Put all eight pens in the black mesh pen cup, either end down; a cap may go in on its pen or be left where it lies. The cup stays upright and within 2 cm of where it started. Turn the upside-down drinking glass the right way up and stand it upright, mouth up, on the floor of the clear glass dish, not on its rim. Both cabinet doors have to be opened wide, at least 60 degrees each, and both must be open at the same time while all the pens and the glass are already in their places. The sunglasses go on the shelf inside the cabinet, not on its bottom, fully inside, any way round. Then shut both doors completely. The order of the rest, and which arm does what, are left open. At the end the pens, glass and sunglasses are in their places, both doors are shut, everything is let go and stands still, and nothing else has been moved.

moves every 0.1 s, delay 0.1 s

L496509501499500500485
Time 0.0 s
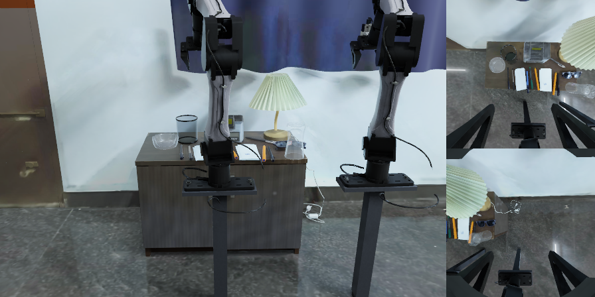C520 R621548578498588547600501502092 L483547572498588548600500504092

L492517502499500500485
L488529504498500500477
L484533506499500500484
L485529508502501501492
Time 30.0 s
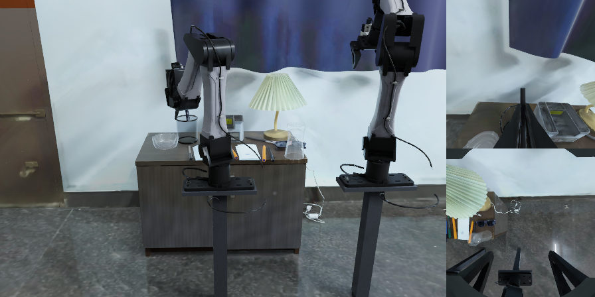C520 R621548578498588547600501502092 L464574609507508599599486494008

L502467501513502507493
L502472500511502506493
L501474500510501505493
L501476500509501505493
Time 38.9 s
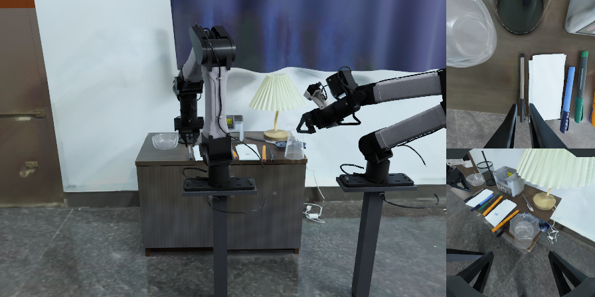C520 R569594559450558565579501561092 L470616576497596528599500512021

hold
L500502501
L500503501
L500506501
L499509501
L499511501
L499513501
L499514500
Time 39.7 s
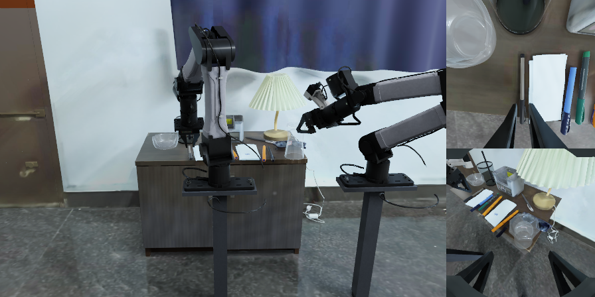C520 R569594559450558565580501561092 L470617577497596528599500512021

L500515499
L500515499
L499515499
L499514499
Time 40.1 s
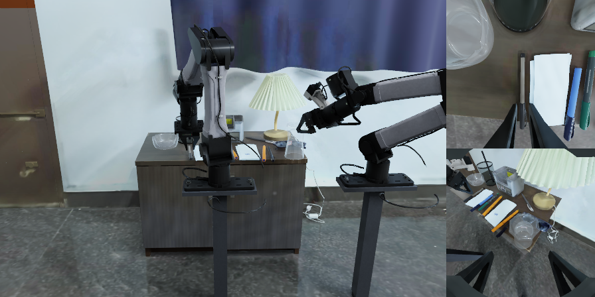C520 R569594559450558565580501561092 L470619577497596528599500512021

L500514499
L500514499
L500512499
L500513499
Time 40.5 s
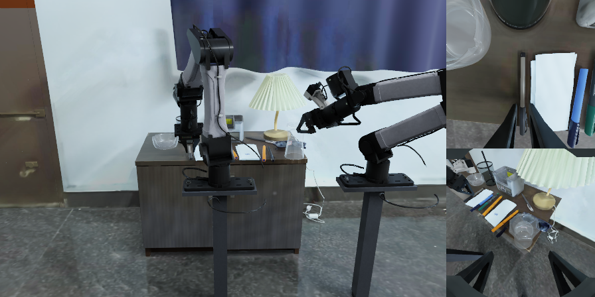C520 R569594559450558565580501561092 L469622577497596528599500512021

L500513499
L500515499
L500515498
L500515499
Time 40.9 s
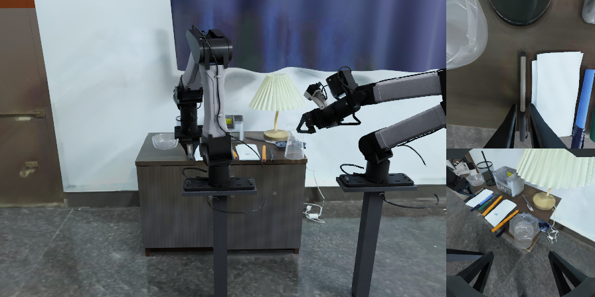C520 R569594559450558565580501561092 L469624577497596528599500512021

L500515498
L501516497
L501518495
L500500500500500500500
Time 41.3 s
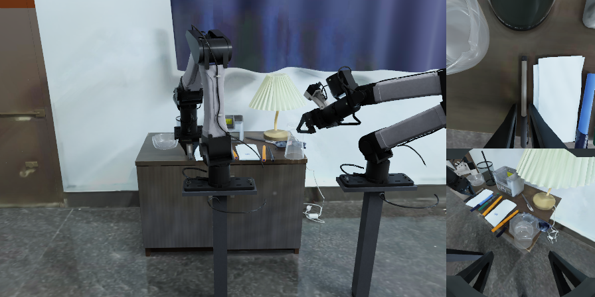C520 R569594559450558565580501561092 L469624579496595531599500512021

L500500500
hold
hold
hold
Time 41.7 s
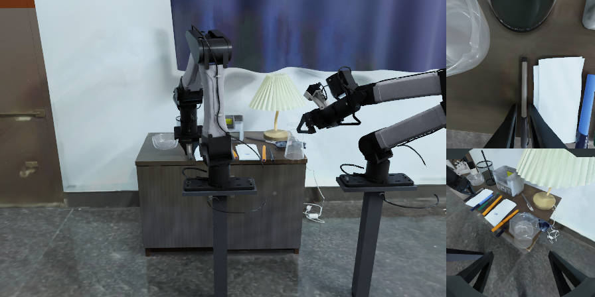C520 R569595559450558565580501561092 L469624579496595531599500512021

hold
L500501500500500500486
L500501500500500500486
L500501500500500500487
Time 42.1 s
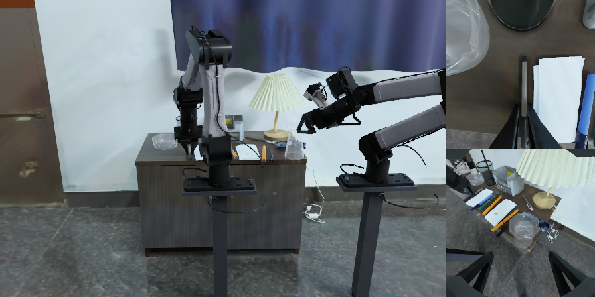C520 R569595559450558565580501561092 L469624579496595530599500512011

L500501500500500500492
L500501500500500500493
L500501500500500500493
L500501500500500500493
hold
L500496499
L500490498
L500476496501498500493
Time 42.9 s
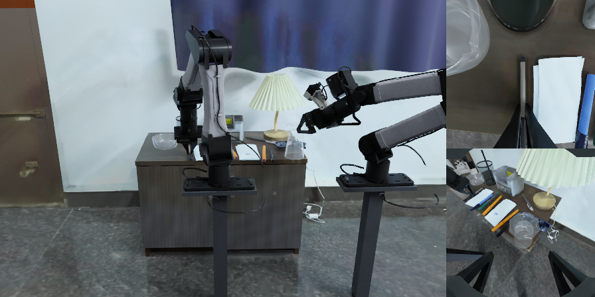C520 R569595559450558565580501561092 L469624579496595530599500512007

L499461494501496501493
L486451490504489502494
L474446488505483502494
L464460484504480501494
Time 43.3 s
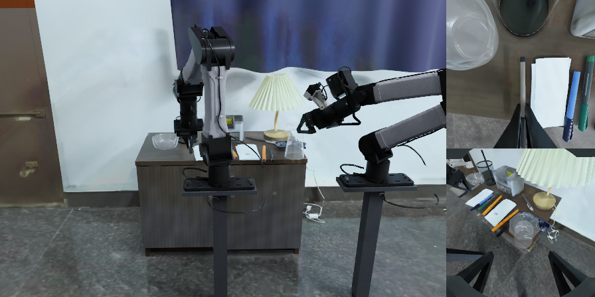C520 R569595559450558565580501561092 L468616578495595531599500516007

L458473482501480501494
L457481483501482500494
L472485489501488501493
L470495492501489500493
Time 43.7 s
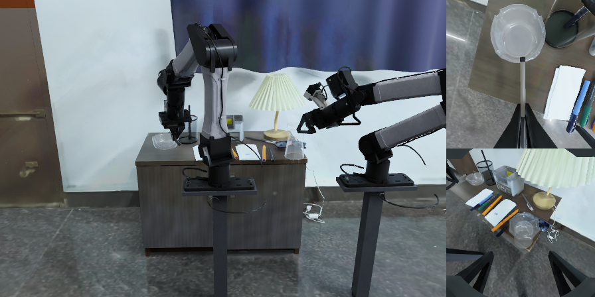C520 R569595559450558565580501561092 L455608574488594531593500536007

L468505492499488499494
L465508493499488498493
L470518496499489499493
L479526500500492499494
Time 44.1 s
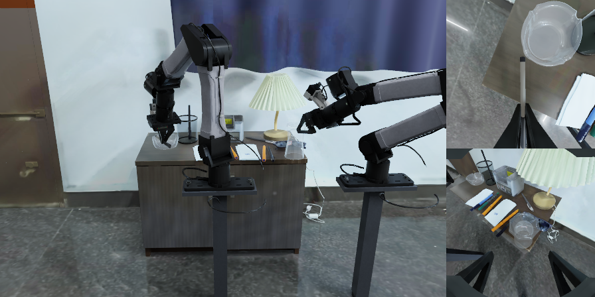C520 R569595559450558565580501561092 L446611571486596526588500548007

L486521503501495501493
L489520503502496502493
L492520502503497503493
L494522500502498502493
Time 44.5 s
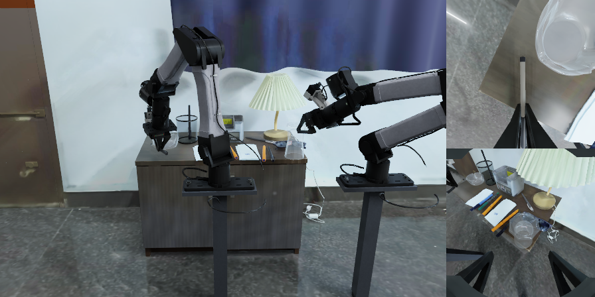C520 R569595559450558565580501561092 L443618572487596524586499551007

L496522498
L495512499502499502493
L495506499503499503493
L496504498502499502514
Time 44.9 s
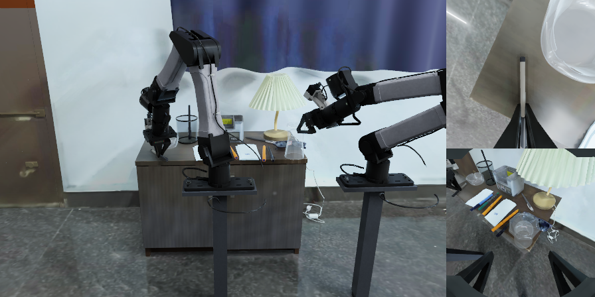C520 R569595559450558565580501561092 L442624572487596524586499551007

L497504497501499501507
L498503496501499501515
L498503496501499501508
L498498496501499501506
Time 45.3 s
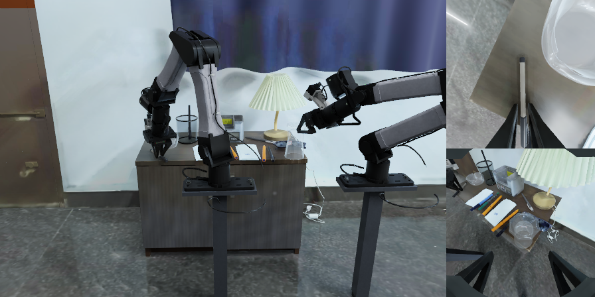C520 R569595559450558565580501561092 L442624572486596525586499552021

L499494496
L498485500
L496477505501499501500
L492475513
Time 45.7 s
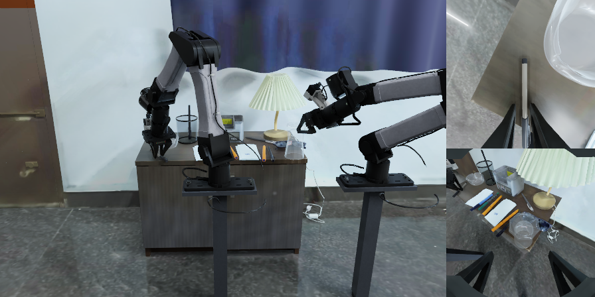C520 R569595559450558565580501561092 L441624572486596525585499552024

L489474519503500502500
L489478520503500502500
L494486515
L497492511500500500500
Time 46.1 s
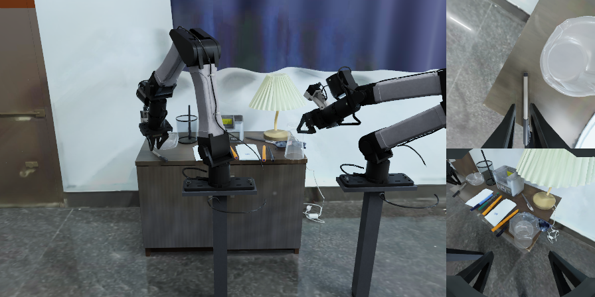C520 R569595559450558565580501561092 L437618577483594528585500553024

L498494510
L498493510
L497491513
L497491513501501500500
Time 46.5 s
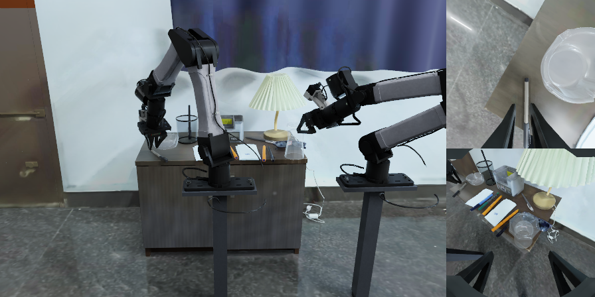C520 R569595559450558565580501561092 L436618579482594528584500554024

L499492511
L501494508
L502494507
L502494507
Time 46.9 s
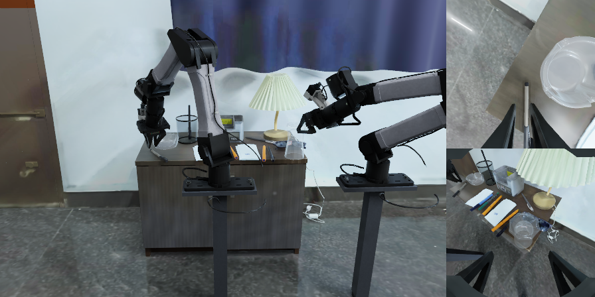C520 R569595559450558565580501561092 L435617580482594529584500554024

L502493507
L502493507
L502494506
L502498502
hold
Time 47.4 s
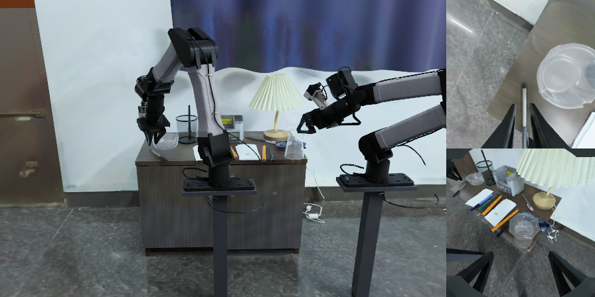C520 R569595559450558565580501561092 L435616582482594530585500553024

hold
hold
hold
hold
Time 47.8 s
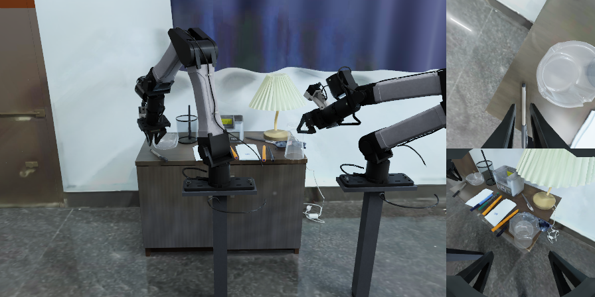C520 R569595559450558565580501561092 L435616581483594529585499553024

L500503501
L501507502
L501515503
L501522503
L500525503
L501527500
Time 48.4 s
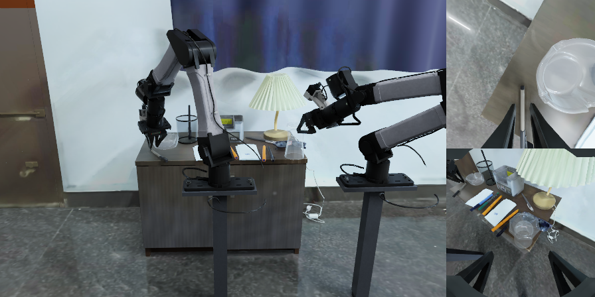C520 R569595559450558565580501561092 L436620582484595528585499553024

R497503504 L501523500
R495507509 L500518501
R491512517 L500512501
R487514525 L502512499
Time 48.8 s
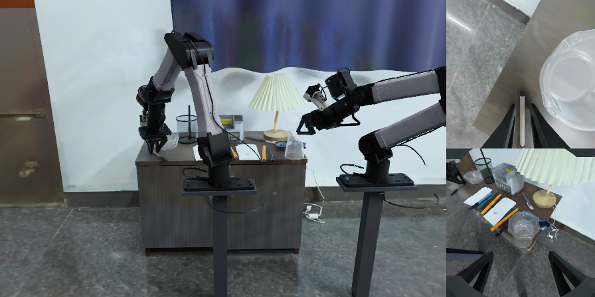C520 R569597560452560564580501560092 L435624583483594529585499553024

R483510527504499503500 L503510497500500500493
R480505527506498504500 L504508495499500500493
R478500525508497505500 L504507495499500500479
R478497524509497506500 L505507495499500499482
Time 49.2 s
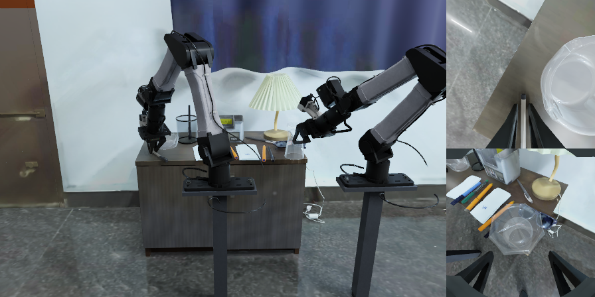C520 R568607565456566561581501558092 L435624583481594530585500553012

R480497522508497506500 L505507495499500499494
R482498520507498505500 L505507495499500499495
R485495515507498505500 L505507495499500499495
R488492512507498505500 L505507495
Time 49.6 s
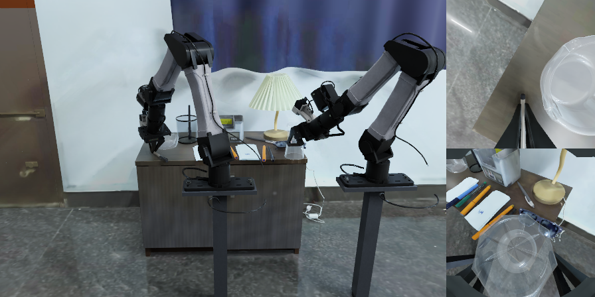C520 R564611570455564562581501559092 L435624584481594530585500553006

R490489509506498504486 L505505495
R492491506505498503486 L505504494
R494494503503498502481 L506492493
R494495503503498502488 L507479491
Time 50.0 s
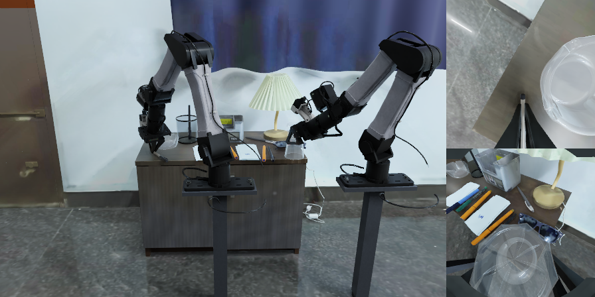C520 R563609572453561564581501559076 L435624584481594530585500553006

R495495503503498502481 L507465490503501501495
R495496502502498501487 L506450490508502504495
R497496502502499501493 L503452494510502505495
R497497502502499501490 L504451497514504507495
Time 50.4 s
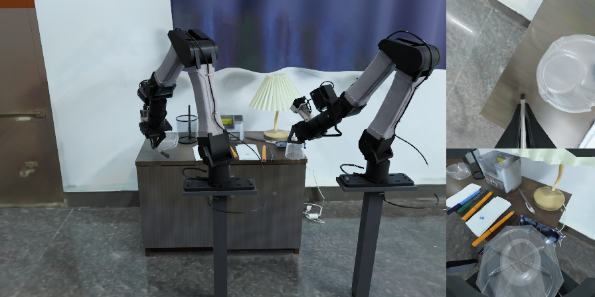C520 R562609573452560564580501559060 L436617581480593531585500553006

R497496502502499501490 L506454498518506508495
R498496501501499501490 L506463498515506507495
R499497501 L503455508521506510495
R499497501 L503450518525508513495
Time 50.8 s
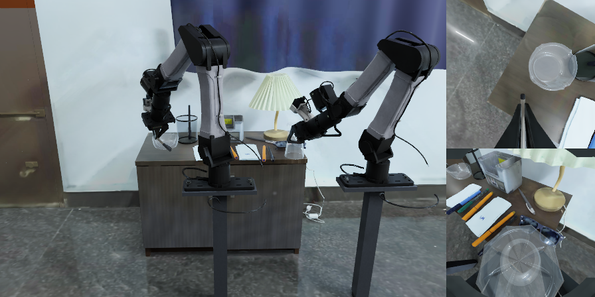C520 R562609573452560564580500560060 L439608579477588541586498551006

R499496501 L510448522528509515495
R499495501 L512443529531510516495
R500487501 L513441534532510517495
R500479501 L515440537533510517495
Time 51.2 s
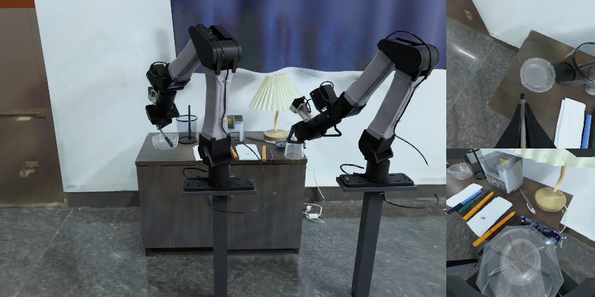C520 R561609572451560563580500561060 L443599582472576558589497546006

R503465502501501501490 L516439536534509517495
R505452506502502501490 L517437536535509517495
R518453509502506501490 L515437534533508516495
R531463509500508500490 L514438532532507515495
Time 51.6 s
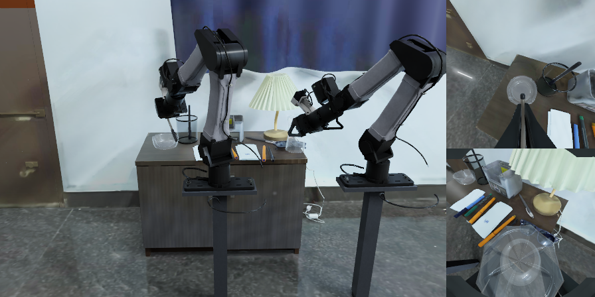C520 R562600573451558565580500560060 L449591590471558576593498538006

R539477506497509498490 L512439528530506514495
R542487504496509498490 L512442525529505514495
R540489504497509499490 L512443523528505513495
R541488505499509500490 L512446522528504513495
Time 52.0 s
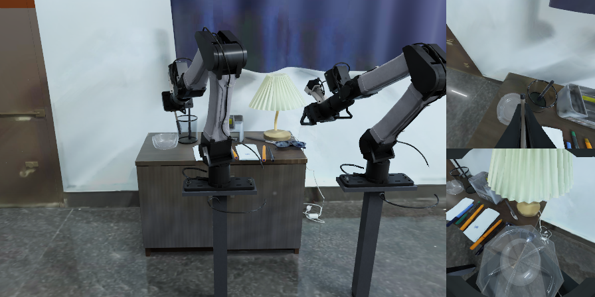C520 R575594576460559570587500549060 L455583598473539588595499530006

R528488503500505500490 L507454516523503511495
R527489504501505500490 L506459515522502510495
R525490504501504501490 L506460513521502510495
R528489505501505501490 L508461513520502509495
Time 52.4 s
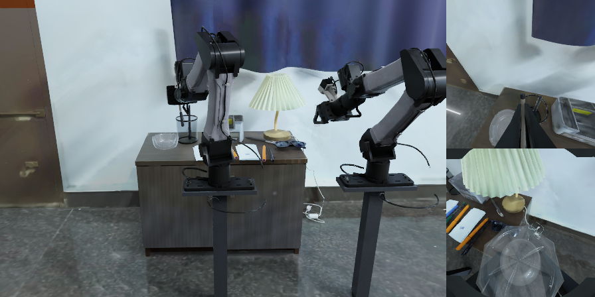C520 R587594578468560573592501540060 L459576603475523594597501526006

R525489505502505501490 L507462511519501509495
R517489503502502501490 L505464508518501508495
R512489502502501501490 L503467506516500507495
R510489502 L502470503514500506495
